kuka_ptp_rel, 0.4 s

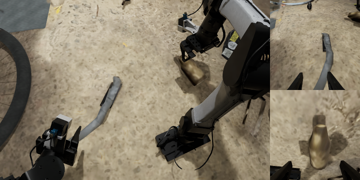R joints -29 99 77 -73 3 -37, 249 -453 110, -10 1 -99, 14 -99 -3, 86. L joints -79 61 17 12 -32 -18, 146 38 118, 66 -60 -45, -67 -74 -1, 44. Camera 2 4 715, 29 -29 -91, -39 -90 16

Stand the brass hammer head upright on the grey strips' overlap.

R: PTP_REL {A1 0.40, A2 4.69, A3 -2.00, A4 3.18, A5 2.12, A6 0.51}
R: GRIP(94.6)
L: GRIP(44.6)
